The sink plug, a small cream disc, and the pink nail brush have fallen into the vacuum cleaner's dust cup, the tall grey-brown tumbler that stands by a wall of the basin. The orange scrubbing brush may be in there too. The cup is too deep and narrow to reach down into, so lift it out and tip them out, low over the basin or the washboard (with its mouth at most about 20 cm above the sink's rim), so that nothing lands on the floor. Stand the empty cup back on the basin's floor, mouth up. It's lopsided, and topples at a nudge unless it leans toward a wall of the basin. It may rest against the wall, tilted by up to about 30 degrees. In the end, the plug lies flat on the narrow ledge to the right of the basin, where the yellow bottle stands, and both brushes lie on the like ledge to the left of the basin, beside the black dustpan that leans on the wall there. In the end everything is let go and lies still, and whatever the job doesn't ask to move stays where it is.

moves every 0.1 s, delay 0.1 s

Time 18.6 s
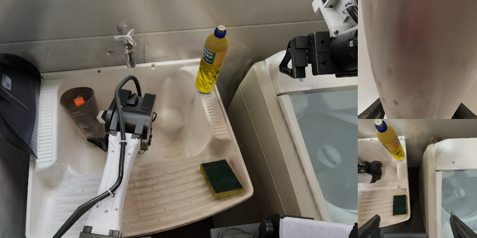C559 R570587333495587548599498514092 L447713360404517522523507597079

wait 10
L502491498
L505483496499500500490
L507473493497500500490
L508463494498500499490
L509456501502500498490
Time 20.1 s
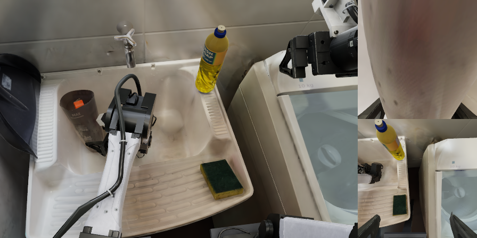C559 R570587333495587548599498514092 L447712354403517518521519596079

L510451506503500497490
L509451505502500497490
L508454501500500496490
L507456497498501496490
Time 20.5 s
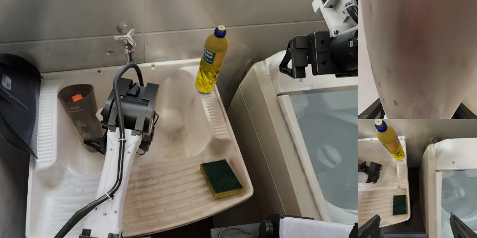C559 R570587333495587548599498514092 L448701351403519516521527594079

L507456495496502495490
L508455493493504495490
L509453492490505494490
L509454491486508494490
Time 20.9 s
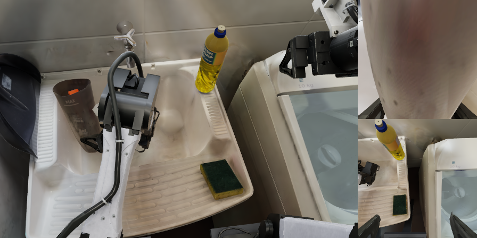C559 R570587333495587548599498514092 L449690347404524515522534591079

L509456490484510494490
L509459490482513493490
L510462490481515493490
L510465491479517493490
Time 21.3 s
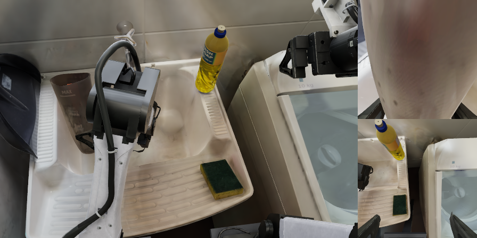C559 R570587333495587548599498514092 L450678341407532518532547582079

L511468492478518493490
L511473493479520493490
L511476495480521493490
L511480496480522493490
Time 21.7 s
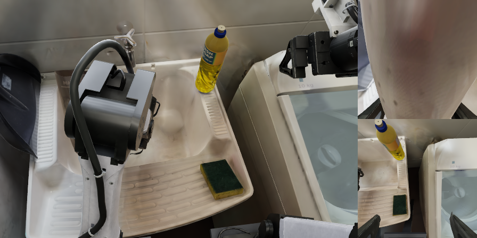C559 R570587333495587548599498514092 L451669337412542525547560565079

L510483498480523493490
L510486500481523493490
L510489501482524493490
L508492502483523493490
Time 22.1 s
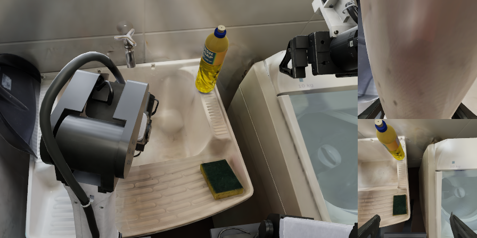C559 R570587333495587548599498514092 L454665335421552532561569540079

L508494503483524493490
L509496506484524493490
L510497507484525493490
L510500509485525493490
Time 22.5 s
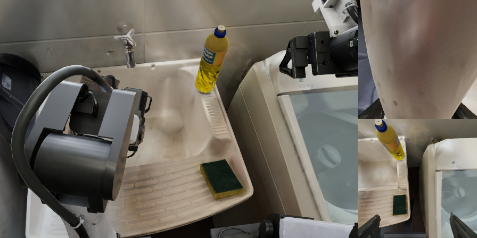C559 R570587333495587548599498514092 L454664335430561536569571513079

L511502509485526492490
L512506510485526493490
L513507513485527493490
L514509516486527493490
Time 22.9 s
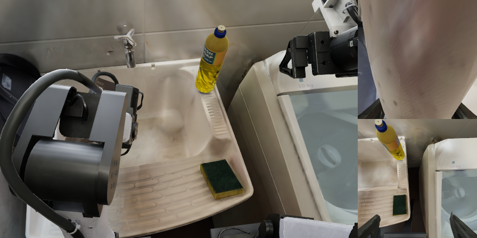C559 R570587333495587548599498514092 L455666336439570537570569485079

L514511519486527493490
L514515524487527494490
L515520525486527495490
L516525525486527496490
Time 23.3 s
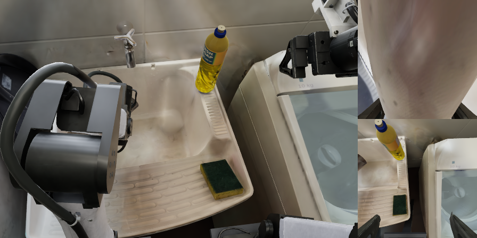C559 R570587333495587548599498514092 L455671337447577535564563457079

L516527525486526497490
L516530524487524500490
L516532523488522503490
L517529520489519506490
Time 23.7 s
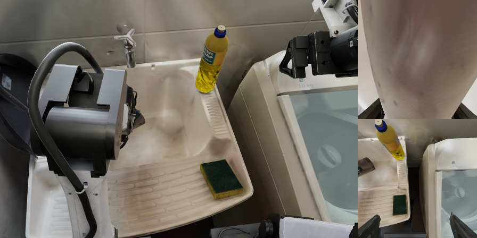C559 R570587333495587548599498514092 L456682341450582529551555433079

L516524516489517508490
L514511515492516510490
L511501514493514511490
L508493512494513512490
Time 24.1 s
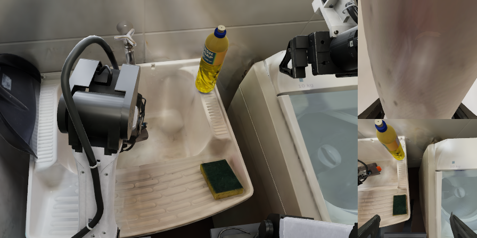C559 R570587333495587548599498514092 L459691342444579525533549419079

L507489511494513512490
L506487508493513512490
L505486506492512513490
L506484506493511514490
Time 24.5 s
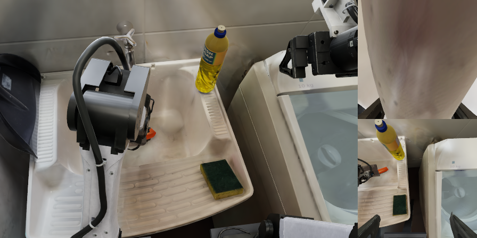C559 R570587333495587548599498514092 L459688343435571526516546413079

L506482507494511514490
L505480507494509515490
L504478507493507516490
L503474507494505516490
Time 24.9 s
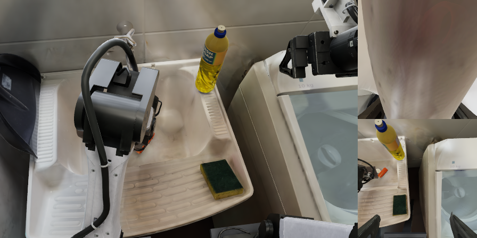C559 R570587333495587548599498514092 L459683343426562526501540408079

L503472507495504517490
L503470506495500516490
L503467505496498516490
L503466507500494514490
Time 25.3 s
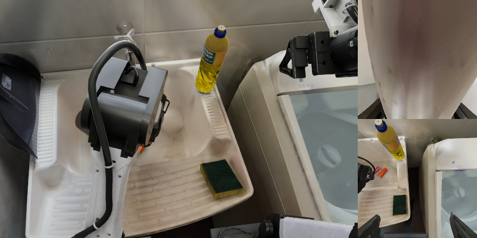C559 R570587333495587548599498514092 L459675343416549522492528404079

L503466507502492513490
L504470507505491510490
L504475507508492508490
L505485506510495504490
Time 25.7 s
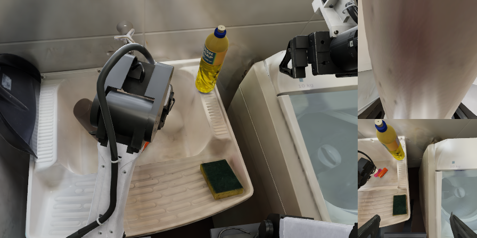C559 R570587333495587548599498514092 L459664344407536511495517402079

L504494505510497501490
L504499502506499499490
L504500501
L504500500
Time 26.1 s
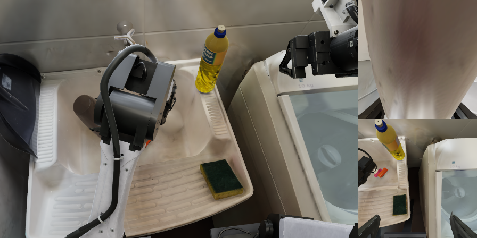C559 R570587333495587548599498514092 L459661345406532511498525403079

L504500500
L503500500
L502500500
hold
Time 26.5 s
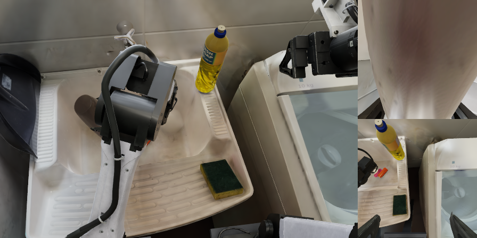C559 R570587333495587548599498514092 L459661345406532511497526403079

hold
L502499498505498498490
L502498496510497498490
L502497493517495497490
L502495490522494496490
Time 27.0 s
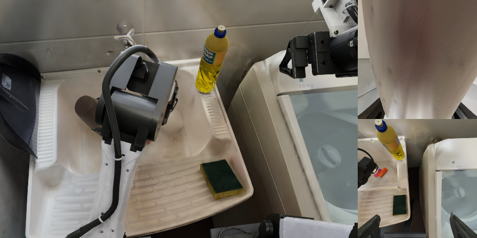C559 R570587333495587548599498514092 L460661345406533512499530405079

L501493488526493496490
L501488489529492495490
L502485491531492495490
L502485491532491495490
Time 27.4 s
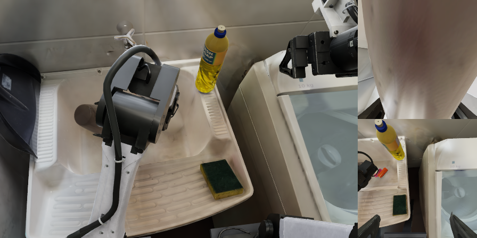C559 R570587333495587548599498514092 L460661341406532512505549413079

L502486491532491495490
L501487490532491495490
L500486489532491495490
L500486490532491495490
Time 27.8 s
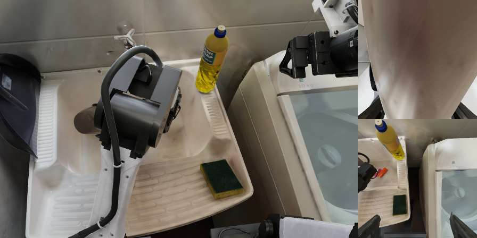C559 R570587333495587548599498514092 L461659339406532514514570430079

L500486492532491496490
L500487492532490496490
L500488492532490496490
L499488492533490497490
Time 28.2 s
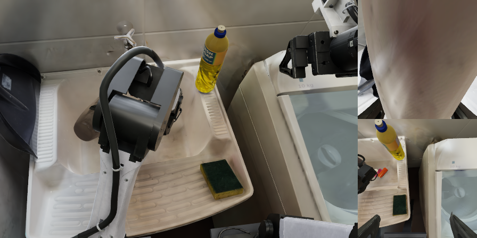C559 R570587333495587548599498514092 L462658337406532514521585452079

L499489493533490497490
L498490494533490497490
L498492496533491498490
L497493497532491498490
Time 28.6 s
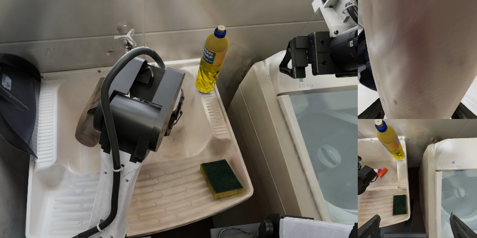C559 R570587333495587548599498514092 L462657335406531514528594480079

L497496498532491499490
L496498499531491499490
L496502502531491500490
L495507504531491500490
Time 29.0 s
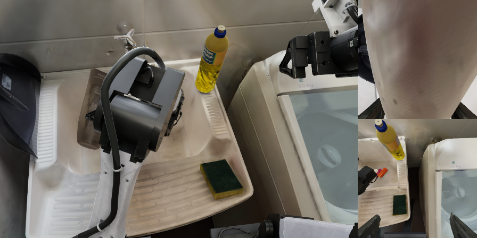C559 R570587333495587548599498514092 L462657335405530513531595509079

L494512506531491501490
L493513508531491501490
L493516511532491501490
L490517511532491501490
